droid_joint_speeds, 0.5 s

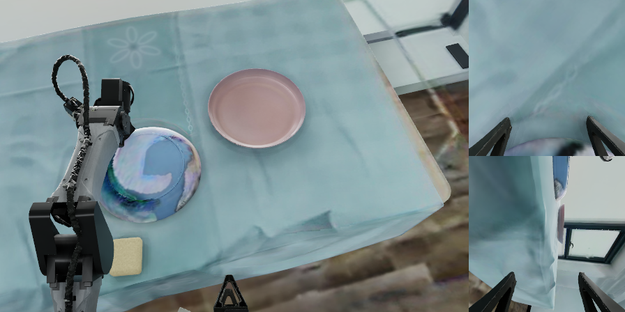R joints 83 124 39 -32 79 29, 187 -47 10, 96 -20 -17, 16 -7 98, 75. L joints -13 156 140 -53 -29 -48, 596 176 15, 41 40 -82, 66 -75 -3, 88. Camera 54 -25 809, 47 -12 -88, -25 -97 0

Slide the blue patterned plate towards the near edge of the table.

[0.00, -0.03, -0.03, 0.06, 0.00, -0.07, 0.20, -0.13, -0.26, -0.43, 0.02, 0.06, -0.19, 0.04]
